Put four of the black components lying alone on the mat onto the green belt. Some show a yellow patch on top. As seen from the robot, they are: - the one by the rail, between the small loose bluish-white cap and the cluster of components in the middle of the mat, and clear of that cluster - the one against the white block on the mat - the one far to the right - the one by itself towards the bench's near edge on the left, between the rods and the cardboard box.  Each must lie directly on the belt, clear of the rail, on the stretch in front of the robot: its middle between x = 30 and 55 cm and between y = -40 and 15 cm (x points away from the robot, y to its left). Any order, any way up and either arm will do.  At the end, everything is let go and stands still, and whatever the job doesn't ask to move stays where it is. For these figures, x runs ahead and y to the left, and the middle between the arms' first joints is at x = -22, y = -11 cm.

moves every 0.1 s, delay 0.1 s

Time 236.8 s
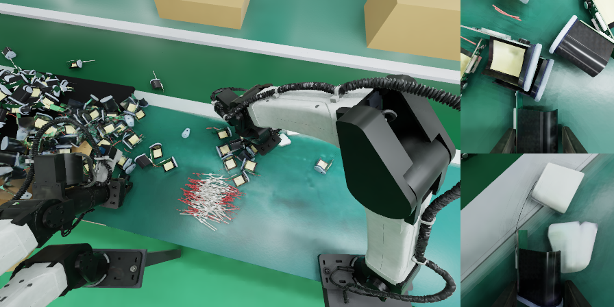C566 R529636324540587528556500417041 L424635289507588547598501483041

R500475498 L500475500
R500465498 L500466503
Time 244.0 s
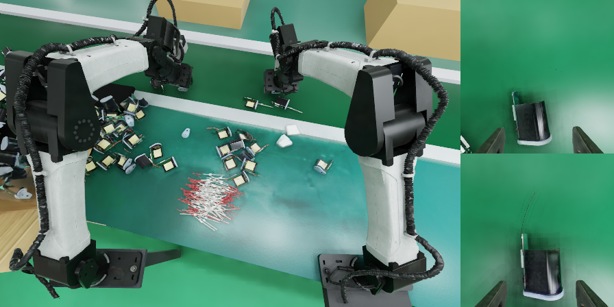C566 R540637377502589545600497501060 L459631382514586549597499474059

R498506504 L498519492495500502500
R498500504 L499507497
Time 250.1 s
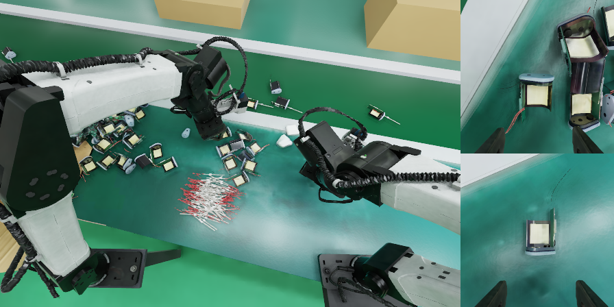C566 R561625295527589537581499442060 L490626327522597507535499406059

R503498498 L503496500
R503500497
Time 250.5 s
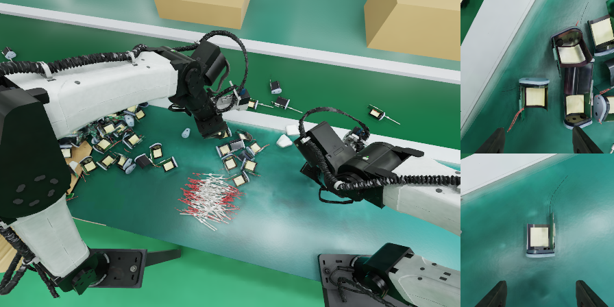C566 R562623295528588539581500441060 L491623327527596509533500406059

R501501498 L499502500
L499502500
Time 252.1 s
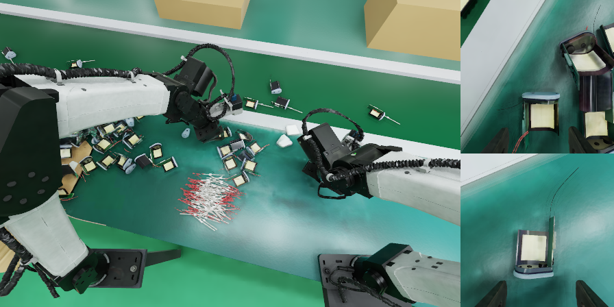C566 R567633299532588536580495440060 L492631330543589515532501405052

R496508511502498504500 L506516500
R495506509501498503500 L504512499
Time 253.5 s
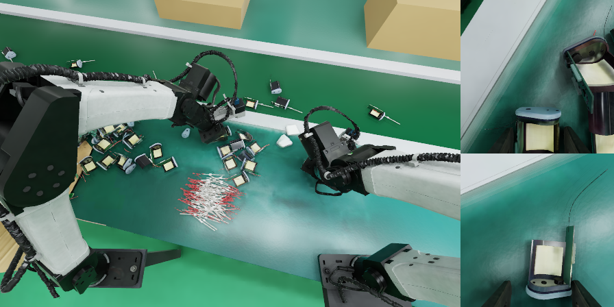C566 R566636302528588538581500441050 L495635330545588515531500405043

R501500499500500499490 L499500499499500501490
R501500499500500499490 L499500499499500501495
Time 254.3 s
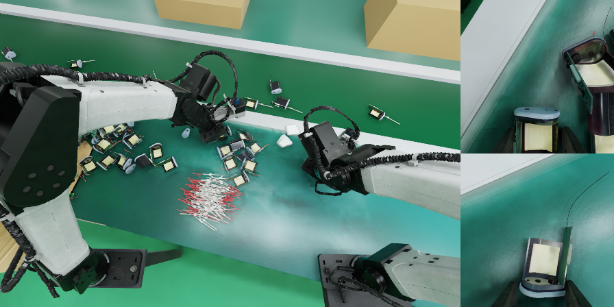C566 R566636302529588538581499441042 L495635330545588515532500405041

R499465502 L499464500
R498461504504500501500 L500458502
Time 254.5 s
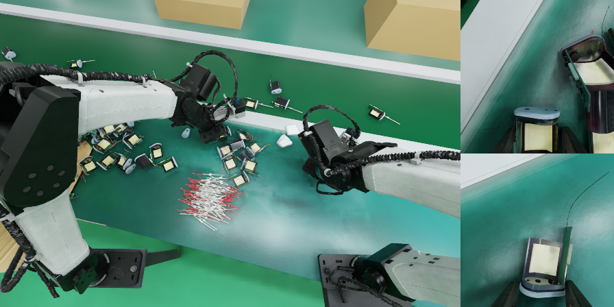C566 R567635301530589535581496441042 L495635330544589514532499405041

R499463503504500501500 L501453504503500498500
R500476500 L503457506505500497500
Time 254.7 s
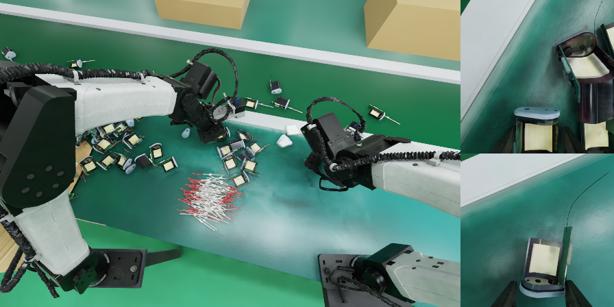C566 R566628302529588537581498441042 L494633329542590511532496405041

R501484500 L503464506505500497500
R500489501 L502471506505500497500
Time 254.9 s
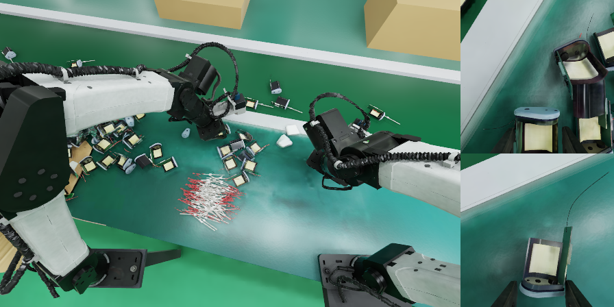C566 R566626301529588536581497441042 L494630329542590511532497405041

R499489504503500501500 L503474506505500497500
R498488505504500502500 L503474507505500497500
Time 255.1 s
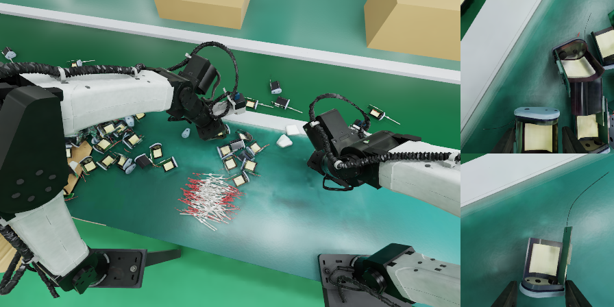C566 R567626301530589535581496441042 L494630328542590511532496405041

R498488506504500502500 L504474508505500497500
R498489506504500502500 L504475508505500497500
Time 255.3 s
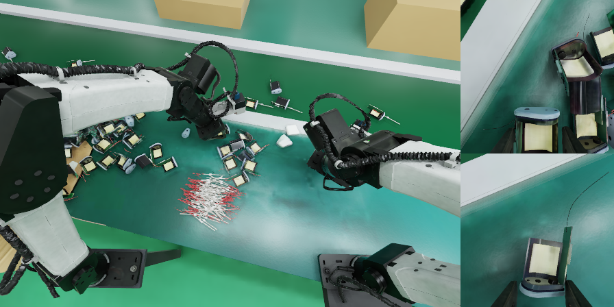C566 R567625301530589535581496441042 L494629328542590511532497405041

R498493505503500501500 L503482506504500498500
R499497502 L500492503
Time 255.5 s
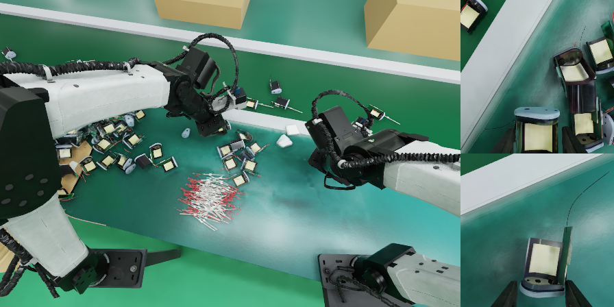C566 R566624302529588537581499441042 L495624330544589514532499405041

L499501500
L499504500
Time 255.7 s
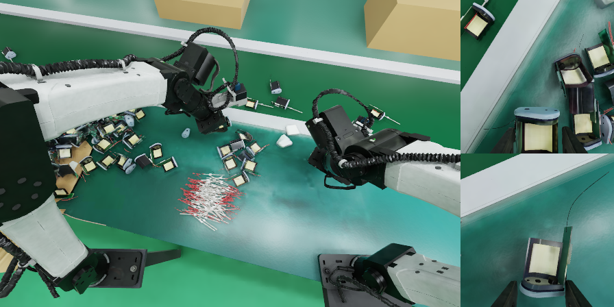C566 R566623302529588538581499441042 L495622330545588515531500405041

L499503500
L499503500
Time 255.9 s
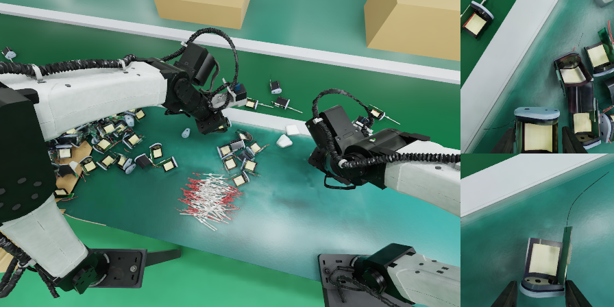C566 R566623302529588538581499441042 L495622330544588514531500405041

L499503500
L499503500
L499503500
L499503500
L499503500
L500503500
R500498508 L498500506500498500500
R500495515 L496497513
R498493528500498500500 L494494522500493500500
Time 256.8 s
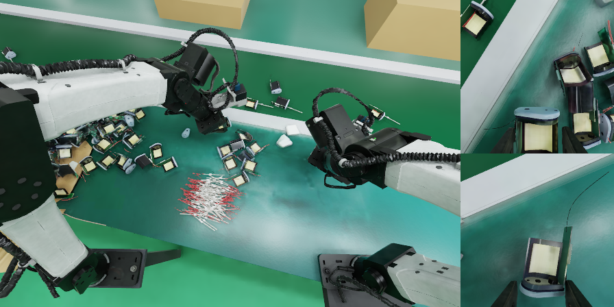C566 R566623302529588538581499441042 L495622330544588514531500405041

R499496536498496499500 L492494529499489500500
R499500533497495499500 L489502526498487502500
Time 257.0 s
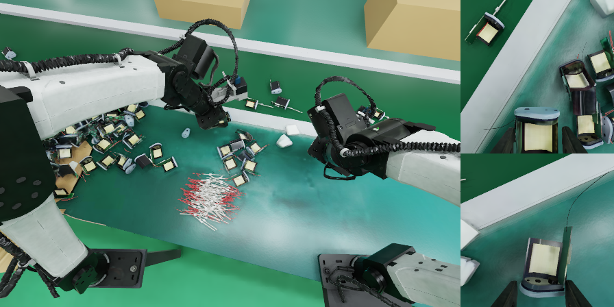C566 R565619308528587541580502441042 L495618334546587518533502406041

R497502535496494499500 L487509525496485503500
R495503537496493500500 L486512526495484503500
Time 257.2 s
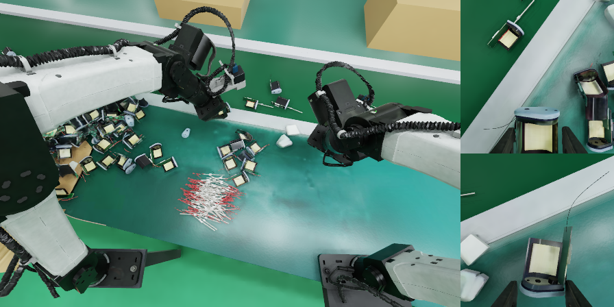C566 R566618314529587541581500441042 L494616338545587521539502408041

R494504542496493501500 L486510531496482503500
R494507542496492501500 L485510533497481503500
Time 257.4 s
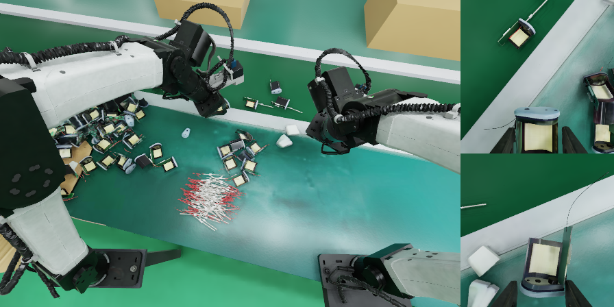C566 R565616321529586541582500443042 L493616342544587523545501411041

R493509542497492501500 L484511533497481503500
R492511543497492501500 L484513533497481503500
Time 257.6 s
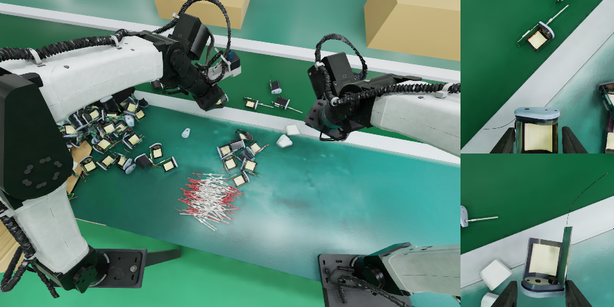C566 R565616328528586542584499445042 L492615347542587526552501415041

R492512544497492502500 L484515533497481503500
R493512546497492502500 L483516534497480502500
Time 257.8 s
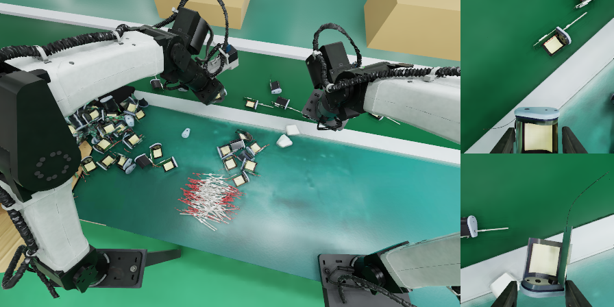C566 R564616333528587542585499447042 L491615351540587529557501418041

R493513544497492502500 L484516533497480502500
R493516543496492502500 L484518533497480502500
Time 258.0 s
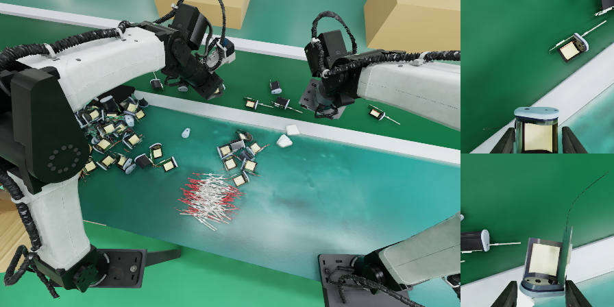C566 R563615343526586543586499449042 L489615357537587533565500424041

R493518541495492502500 L484519533497481503500
R494520541495492502500 L483521532497481503500
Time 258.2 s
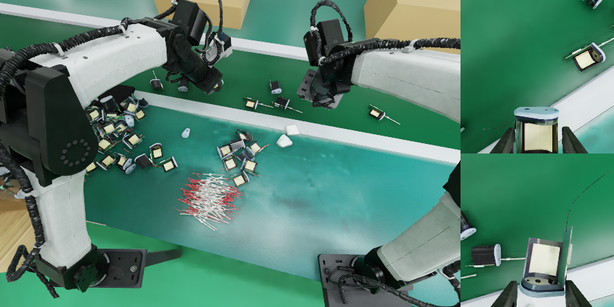C566 R562615351525586545588500452042 L488616363535587536572500430041

R494524540495492501500 L482526531497480503500
R494528539495492501500 L482531529496480503500
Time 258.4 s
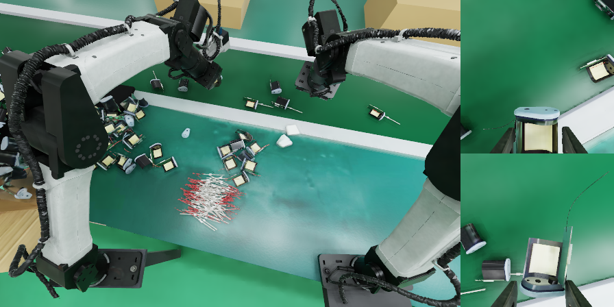C566 R562615359523586546589500454042 L487616368532587538577500436041

R494531537494492501500 L483533527496480503500
R495540531494492502500 L484538523497481503500
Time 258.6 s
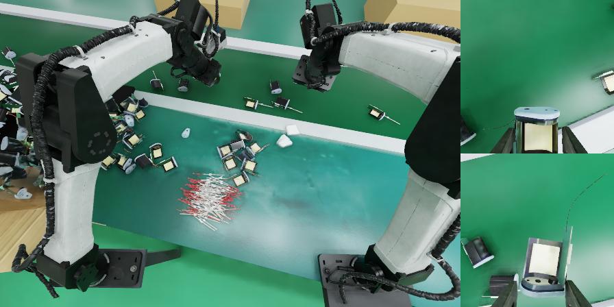C566 R561617366523586546590500457042 L486619372529587540582499443041

R496545523494493502500 L485540517497483503500
R497548516494494502500 L487538514498485502500
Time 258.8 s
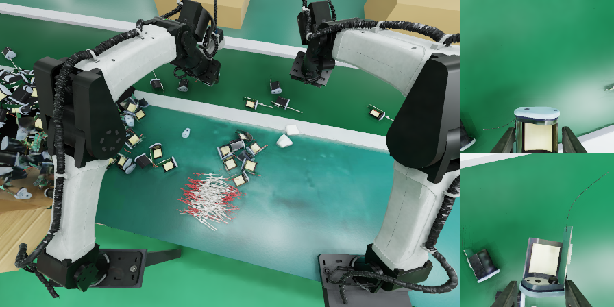C566 R560620371522586546591499459042 L485623374525588540586499449041

R496543514496494502500 L489532515500487502500
R495537512498495503500 L491527515502491501500
